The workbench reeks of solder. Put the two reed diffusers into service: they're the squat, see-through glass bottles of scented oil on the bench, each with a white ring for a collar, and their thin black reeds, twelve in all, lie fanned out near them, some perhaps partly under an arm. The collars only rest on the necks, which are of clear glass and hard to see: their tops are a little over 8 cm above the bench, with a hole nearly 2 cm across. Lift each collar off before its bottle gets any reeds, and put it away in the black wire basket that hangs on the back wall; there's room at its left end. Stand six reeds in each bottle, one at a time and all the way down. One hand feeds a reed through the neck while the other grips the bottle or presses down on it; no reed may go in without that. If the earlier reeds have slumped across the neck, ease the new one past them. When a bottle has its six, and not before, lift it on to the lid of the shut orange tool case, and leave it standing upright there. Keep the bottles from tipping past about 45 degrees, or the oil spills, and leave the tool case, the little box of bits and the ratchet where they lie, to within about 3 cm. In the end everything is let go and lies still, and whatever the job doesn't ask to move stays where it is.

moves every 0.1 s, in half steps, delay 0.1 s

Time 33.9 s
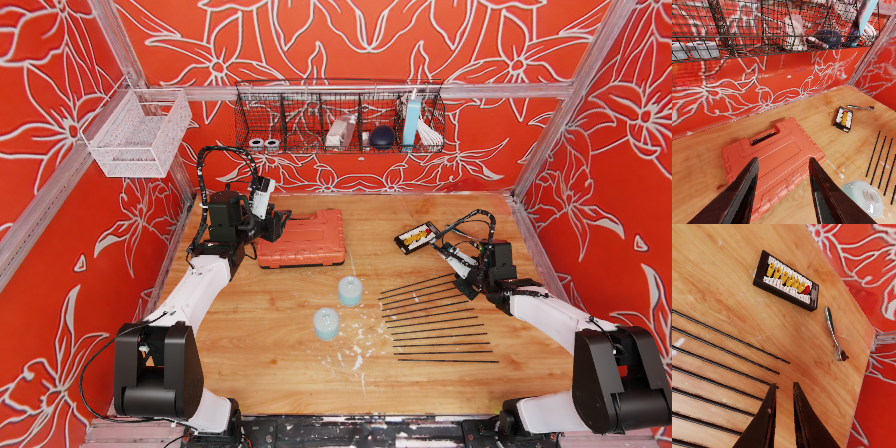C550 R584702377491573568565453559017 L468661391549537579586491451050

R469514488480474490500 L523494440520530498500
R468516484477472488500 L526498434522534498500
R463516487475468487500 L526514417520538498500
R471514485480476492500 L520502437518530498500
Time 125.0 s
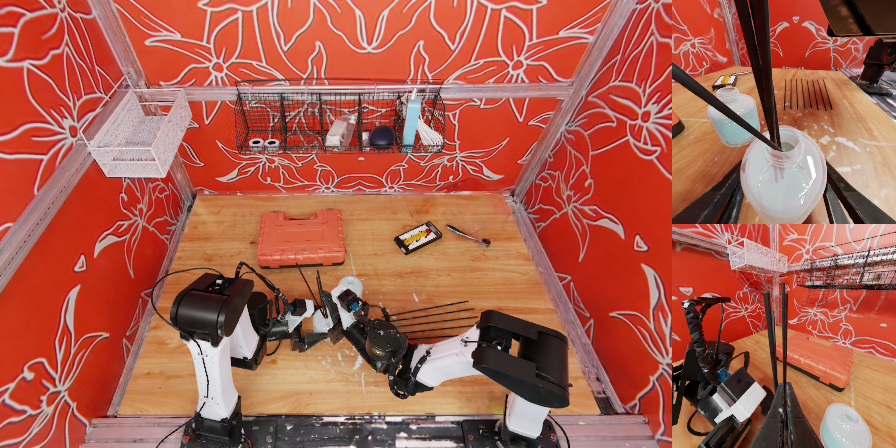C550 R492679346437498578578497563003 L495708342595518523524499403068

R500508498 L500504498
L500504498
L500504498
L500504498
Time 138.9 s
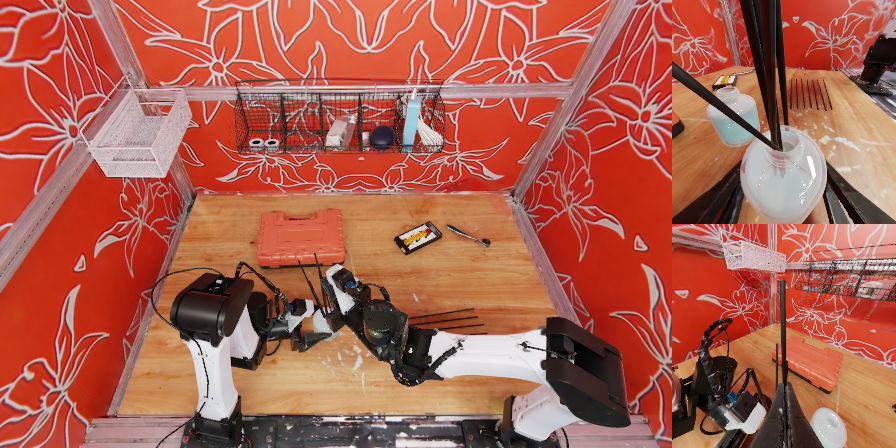C550 R493663346440508580579494560002 L495708342595518523524499403068

R493468495503496514499 L500504498
R493476493502494510499
R492482491502494508499 L500504498
R493484493501494506499 L500504498
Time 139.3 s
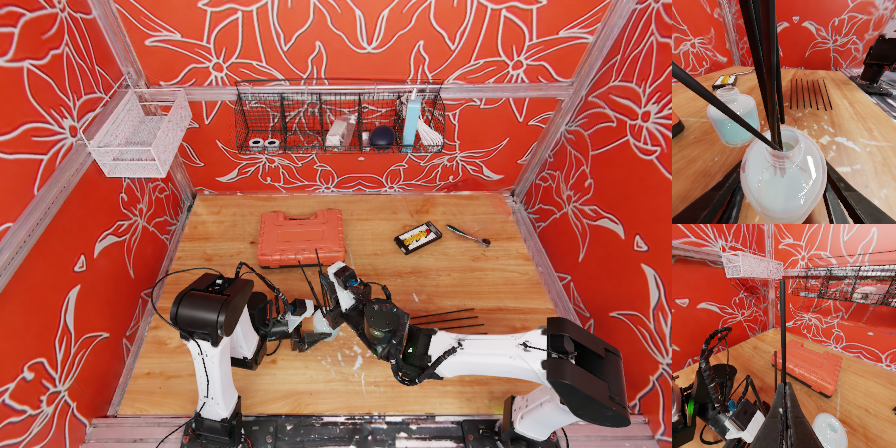C550 R492659346439502579579498561002 L495708342595518523524499403068

R506520501498500490499
R514544507496506480499
R514544509496506480499 L500504498
R514544509496506480499 L500504498
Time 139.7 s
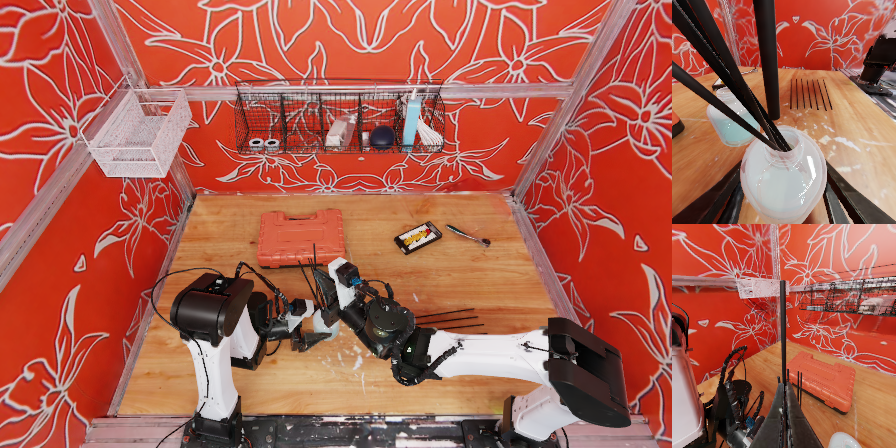C550 R489654345436496577577503564002 L495708342595518523524499403068

R512540508496506482499 L500504498
R509530504497504486499
R507516505498504490499 L500504498
R507506503
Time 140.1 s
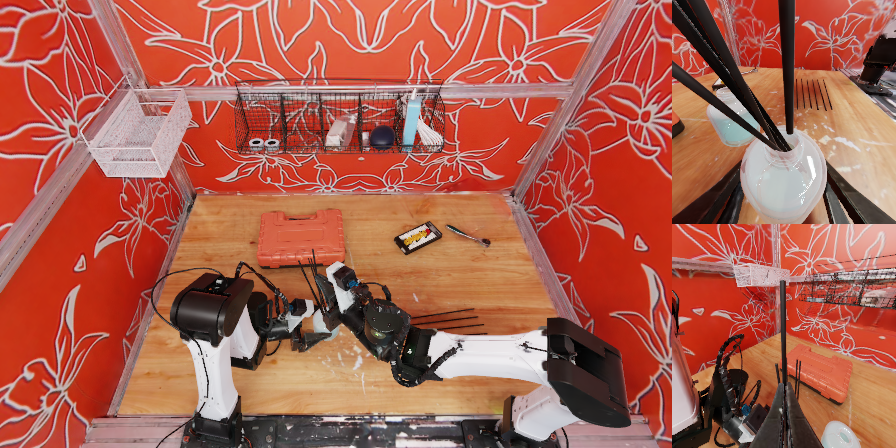C550 R490659345436502577577500564002 L495708342595518523524499403068

R505498503
R504494501 L500504498
R502494502 L500504498
R500494502
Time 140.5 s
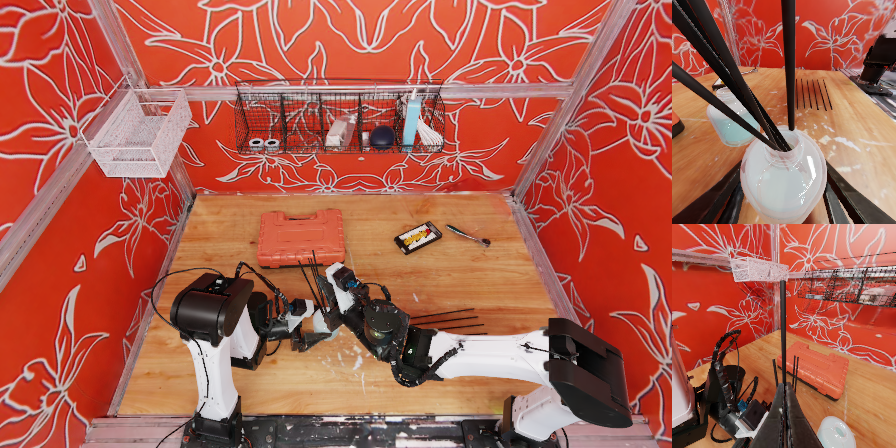C550 R491660345437504578578498563002 L495708342595518523524499403068

L500504498
L500504498
R500502500 L500504498
R500508500 L500504498
R500508500
R498512498 L500504498
R498514500 L500504498
R498520500
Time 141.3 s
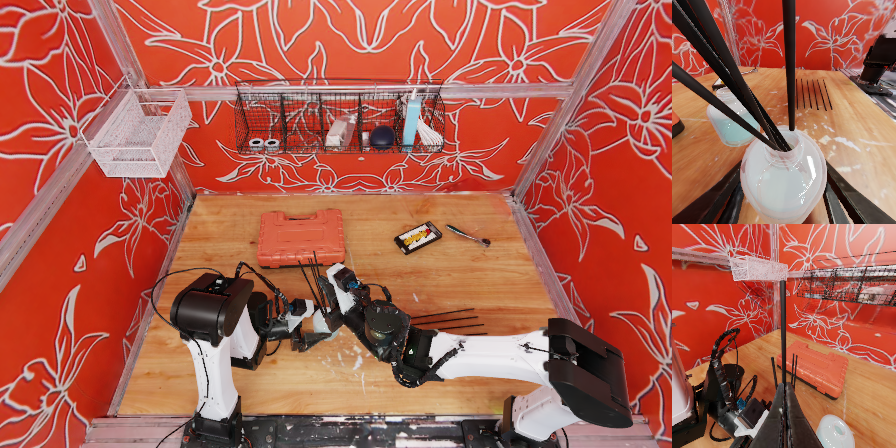C550 R492661345437504578578498563002 L495708342595518523524499403068

R496524501 L500504498
R494528501
R492526502
R492524502 L500504498
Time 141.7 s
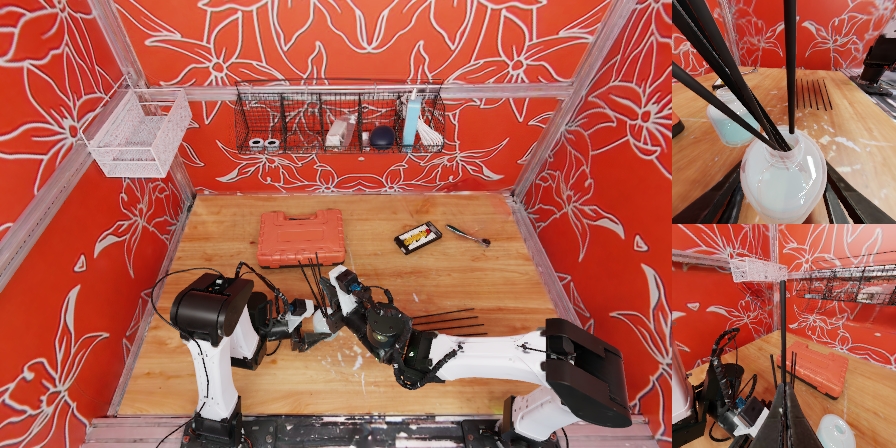C550 R492662345437503578578498563002 L495708342595518523524499403068

R492520502
R492518502 L500504498
R492518502
R492520502 L500504498
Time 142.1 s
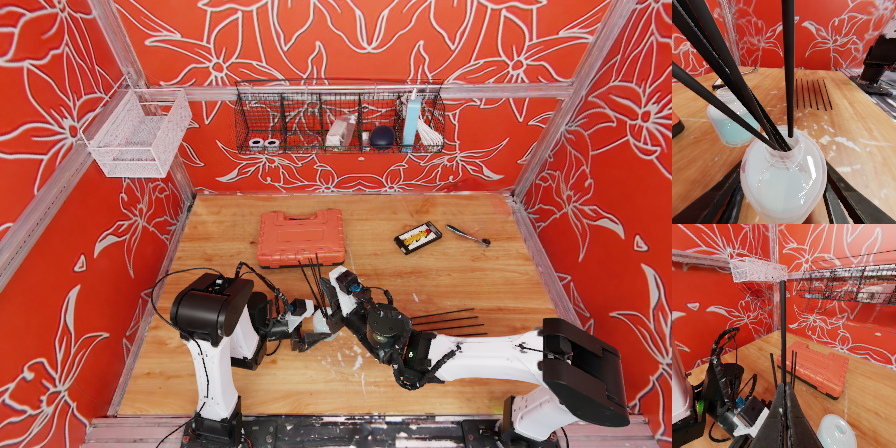C550 R492662345437502578578499563002 L495708342595518523524499403068

R494518501
R496510501 L500504498
hold
L500504498
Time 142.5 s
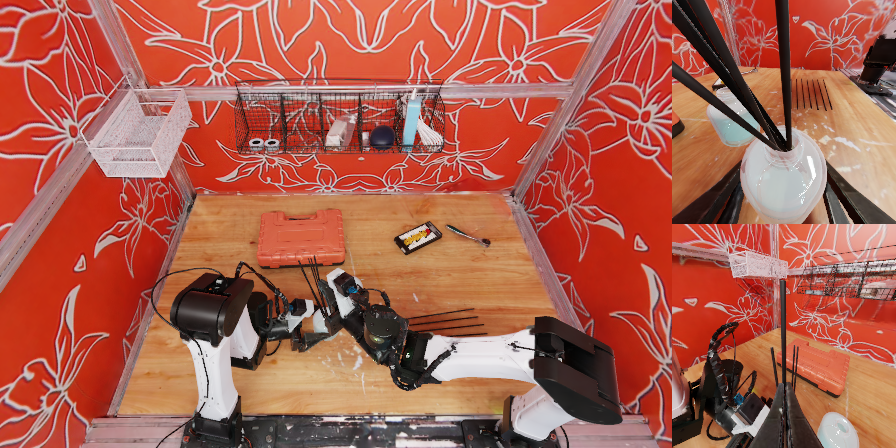C550 R491665345437504578578498563002 L495708342595518523524499403068

L500504498
L500504498
R497500495 L500504498
R494498489
R494498489 L500504498
R491498494502500502499 L500504498
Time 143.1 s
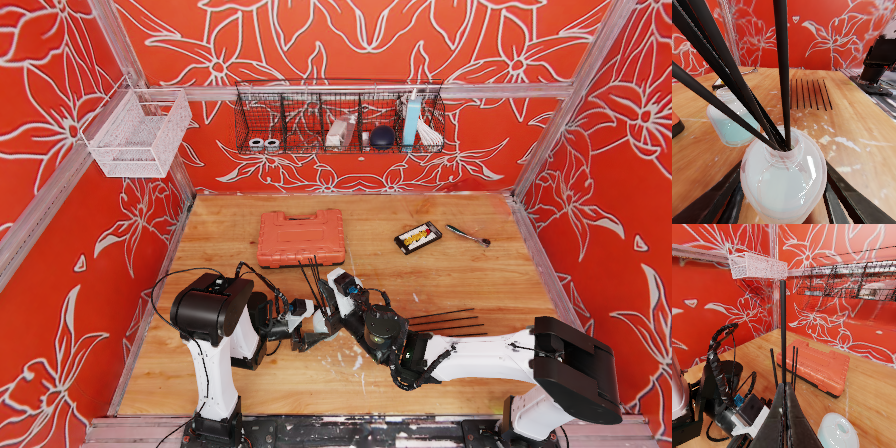C550 R491664345438503578578498562002 L495708342595518523524499403068

R484498493
R486498493 L500504498
R488492492 L500504498
R491490494 L500504498
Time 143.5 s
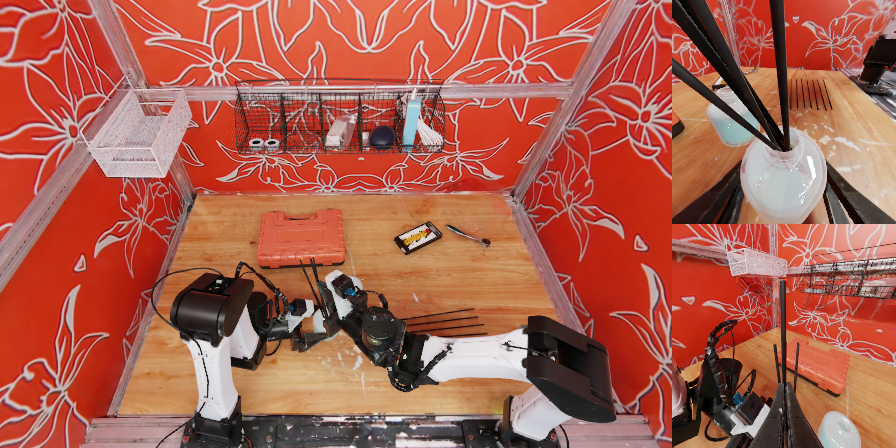C550 R491666345438504579579498562002 L495708342595518523524499403068

R493496493 L500504498
R493502493 L500504498
R493508493 L500504498
R495514493
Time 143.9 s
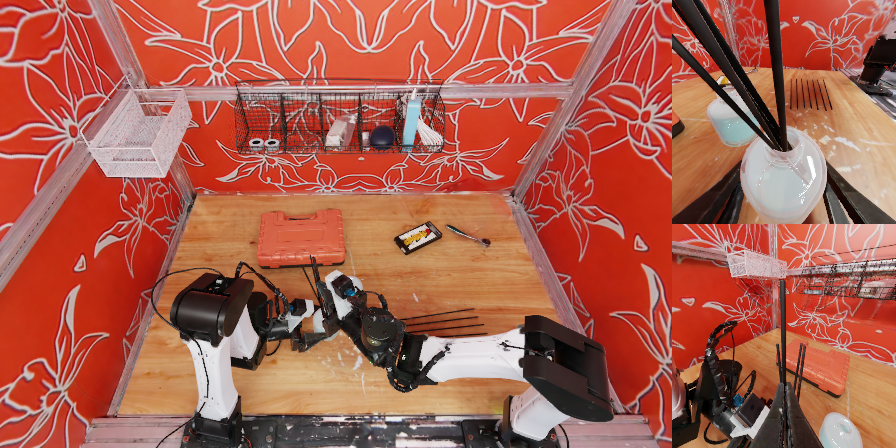C550 R490666345439502579579498561002 L495708342595518523524499403068

R496518493 L500504498
R496518493
R496510493 L500504498
R496510493
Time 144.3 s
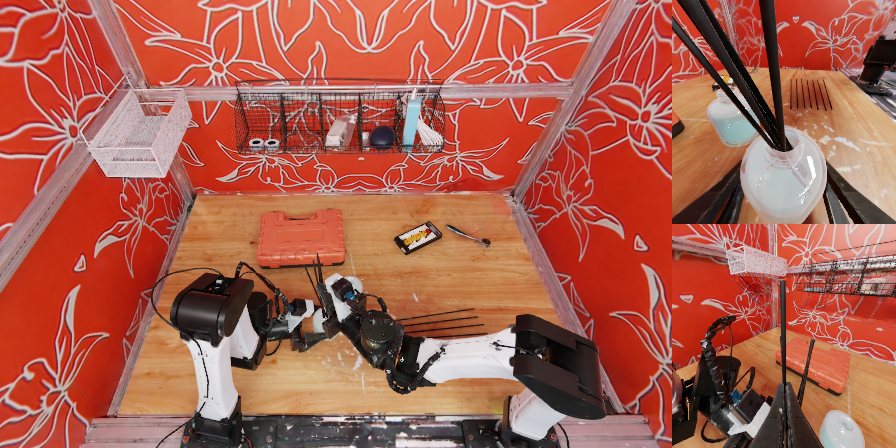C550 R490669345439502579579498561002 L495708342595518523524499403068

R496510493
R496516493
R495518495 L500504498
R497518495
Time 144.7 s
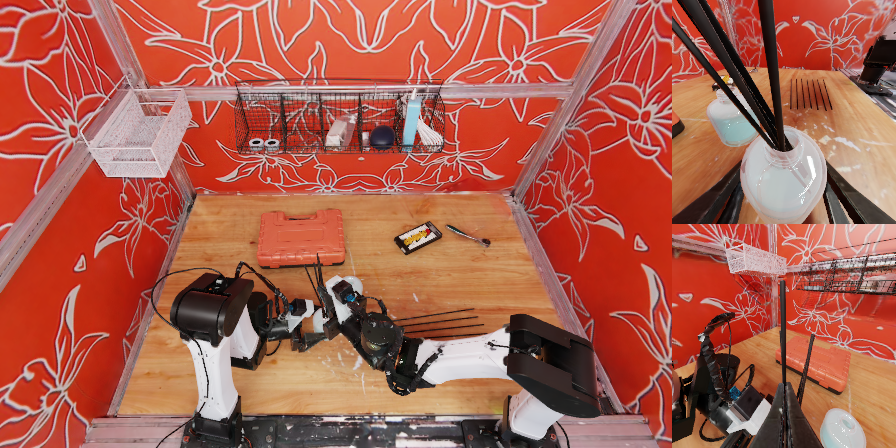C550 R491672345439502579579498561002 L495708342595518523524499403068

R497518495 L500504498
R497512495
R497512495
R497512496 L500504498
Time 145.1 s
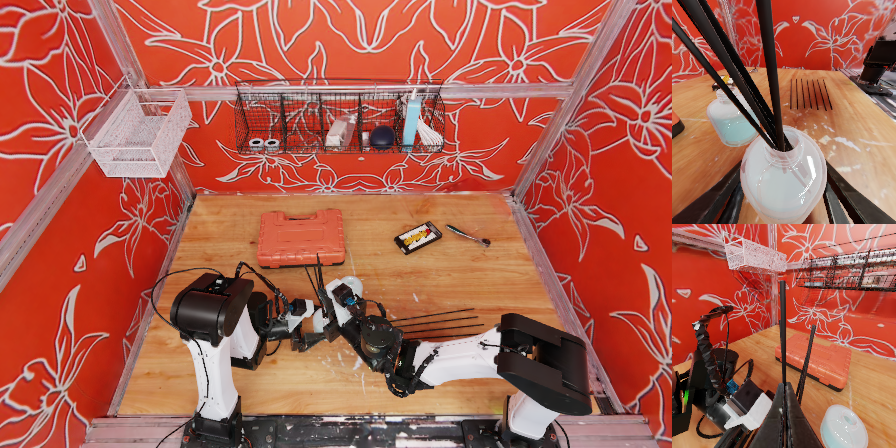C550 R491674345439502579579497561002 L495708342595518523524499403068

R497516496 L500504498
R497518496 L500504498
R497518495 L500504498
R499518496 L500504498
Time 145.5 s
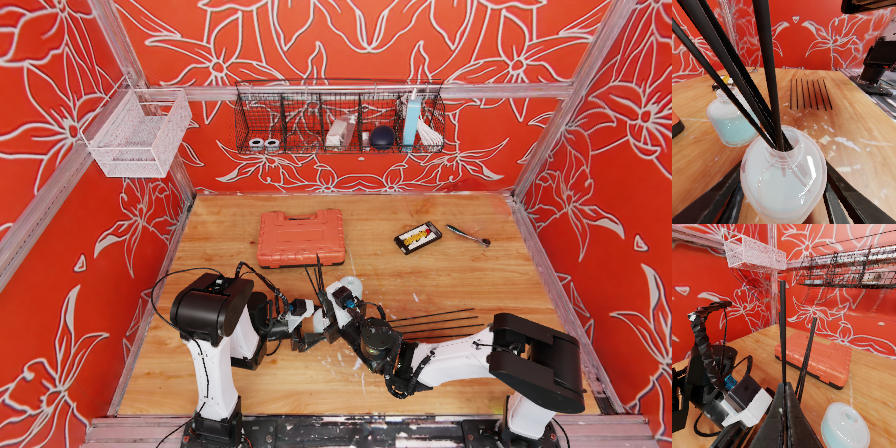C550 R491676345439502579579497561002 L495708342595518523524499403068

R497512496 L500504498
R497512496 L500504498
R495512495 L500504498
R496514493
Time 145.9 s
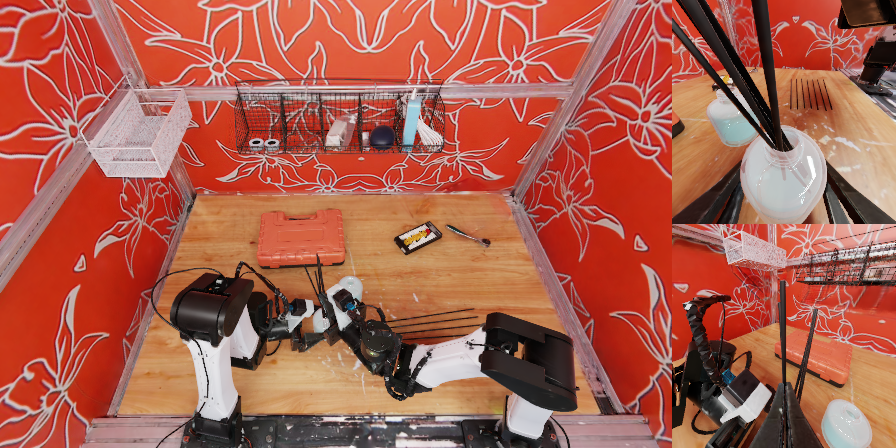C550 R491679345439502579579497561002 L495708342595518523524499403068

R495512493
R495506493 L500504498
R495500495 L500504498
R495500495 L500504498
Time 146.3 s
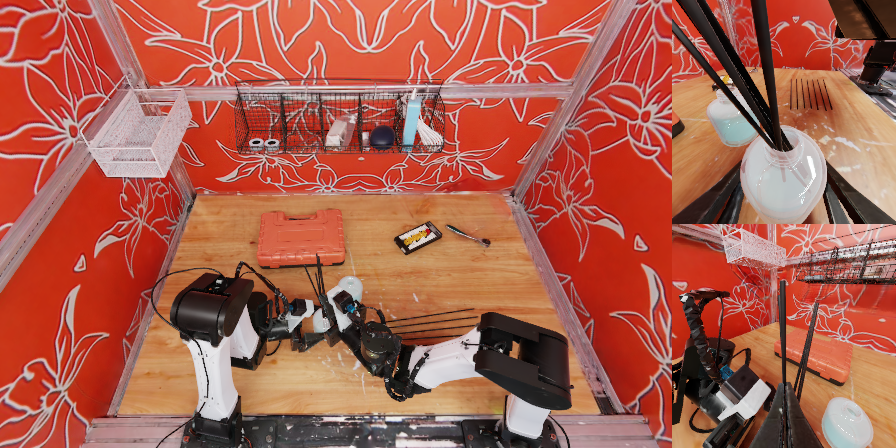C550 R491680345439502579579497561002 L495708342595518523524499403068

R495502495 L500504498
R495502495 L500504498
R497502496 L500504498
R497502496
R497502496 L500504498
R495500497 L500504498
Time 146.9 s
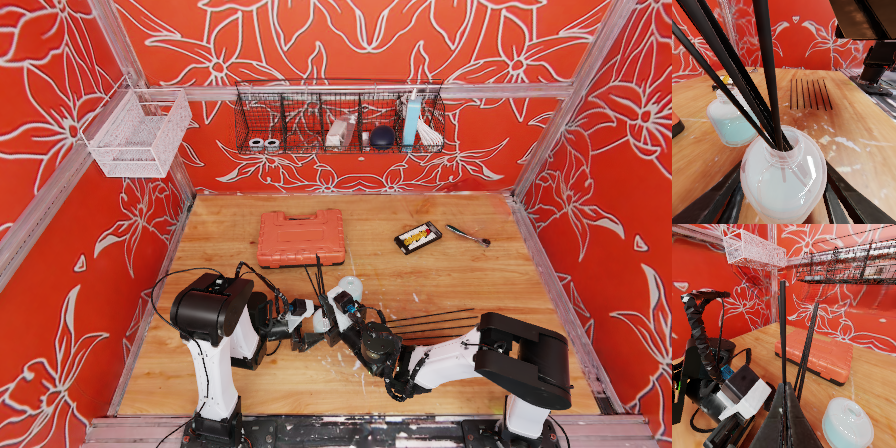C550 R491680345439502579579497561002 L495708342595518523524499403068

R496500499
L500504498
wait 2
R498500498500500500515 L500504498
R498500498500500500515 L500504498
R498500500502500500511
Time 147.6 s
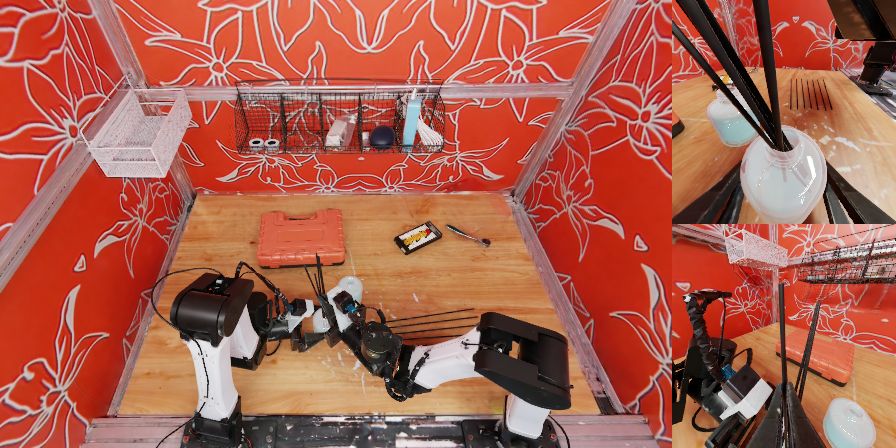C550 R491680345438502578578498562010 L495708342595518523524499403068

R502498502 L500504498
R505496503
R505494503
R525494481502504498500 L500504498
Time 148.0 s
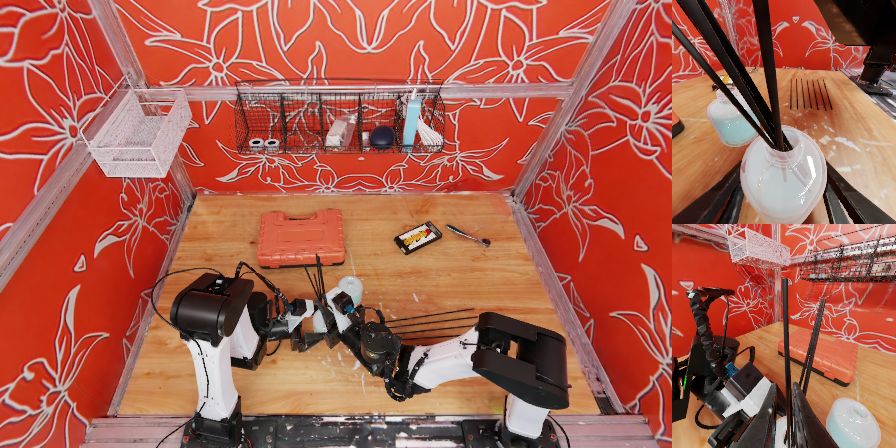C550 R490681344437502577577498563016 L495708342595518523524499403068

R545494458501502496500 L500504498
R547492458 L500504498
R560488472497496486500
R569498488493490475500 L500504498
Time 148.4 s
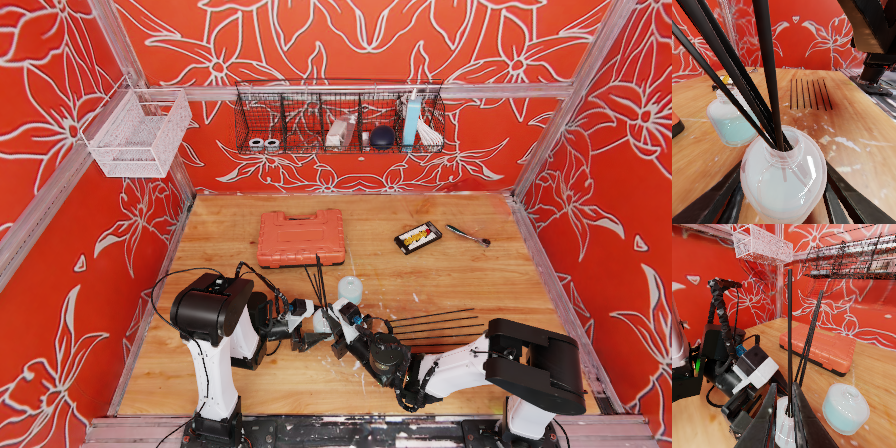C550 R495681338435504576576497565016 L495708342595518523524499403068

R575520497486484460500
R569540507484478452500 L500504498
R559562509481474445500 L500504498
R557580501477470437500 L500504498
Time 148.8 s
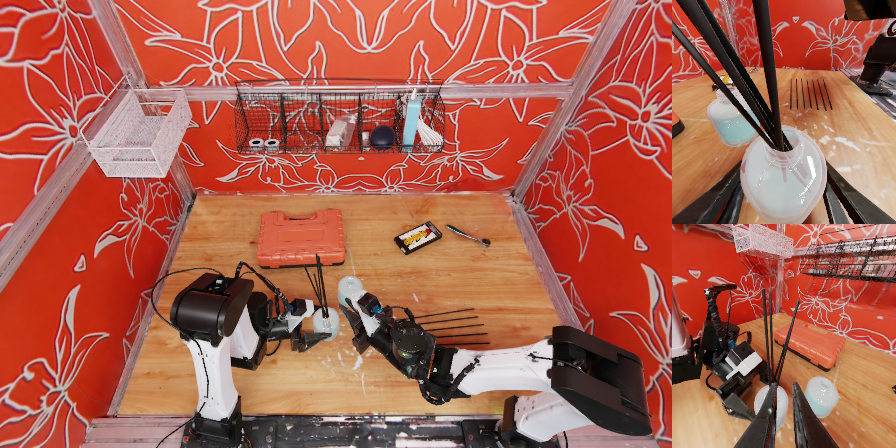C550 R506679341433516572572490569016 L495708342595518523524499403068

R556582495475468438500 L500504498
R556572493476466440500 L500504498
R554558493477466443500 L500504498
R554550493477466447500
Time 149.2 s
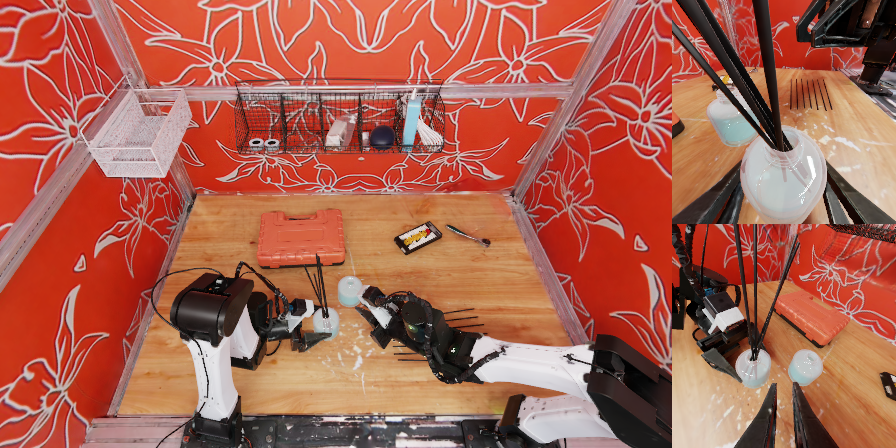C550 R515688343433539563561481577016 L495708342595518523524499403068

R555546491477464447500
R559546488477464447500 L500504498
R561544488478464449500 L500504498
R562550486475464448500 L500504498
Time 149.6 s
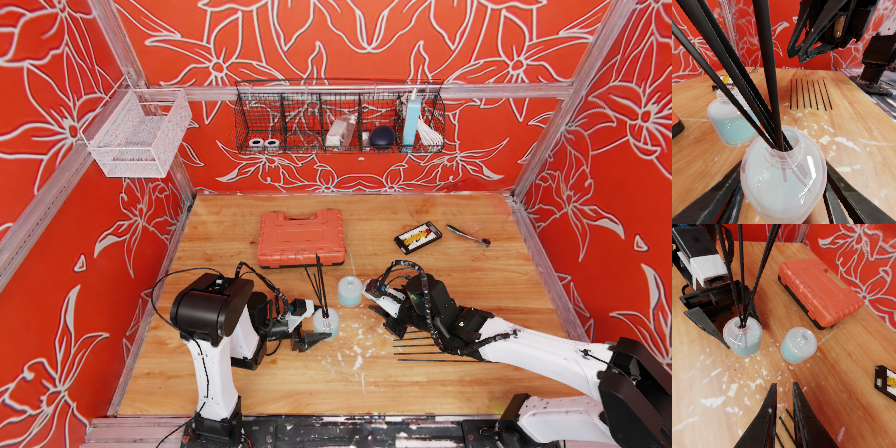C550 R525692347438561549545476586016 L495708342595518523524499403068

R564558485473464446500
R566556483473464446500
R568552482473466448500
R570548482473466448500
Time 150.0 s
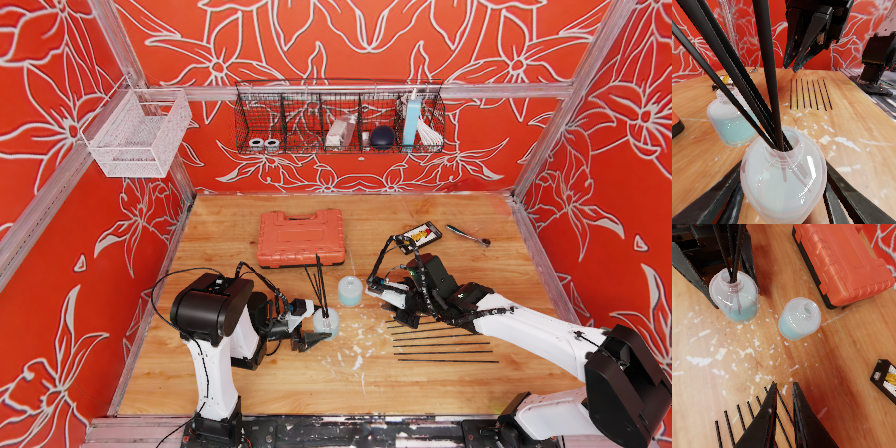C550 R532698349448577537529475592016 L495708342595518523524499403068

R572544482474466450500 L500504498
R574542481472466451500
R576540483471468449500 L500504498
R578540484473468448500 L500504498
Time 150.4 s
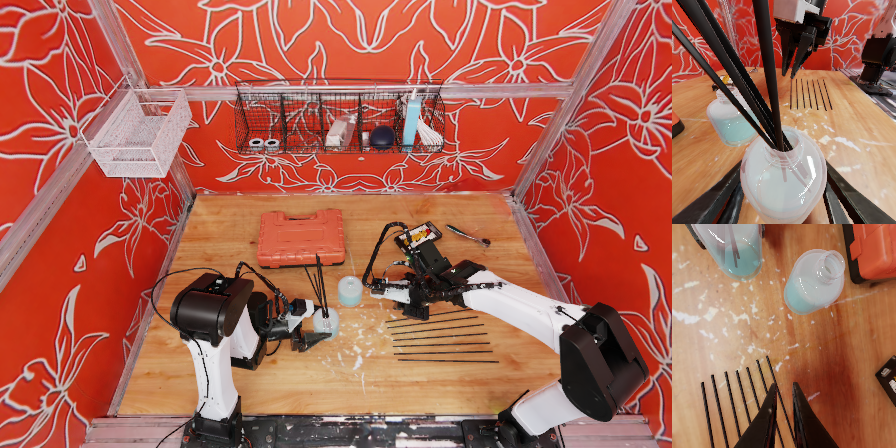C550 R540703352463590523512480597016 L495708342595518523524499403068

R582540484473470446500 L500504498
R582538482473472448500 L500504498
R569528478477478458500
R558528476481482467500 L500504498
